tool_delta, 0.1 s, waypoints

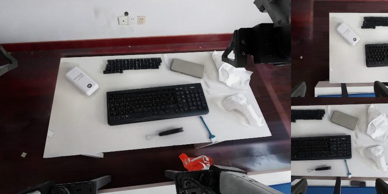R 238 257 224, -7 90 43, 99 3 10, 94. L -300 249 179, -3 88 48, 100 -2 9, 94. Camera 599, 4 91 42, 100 -4 0

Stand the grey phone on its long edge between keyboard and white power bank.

R508504529501497486500
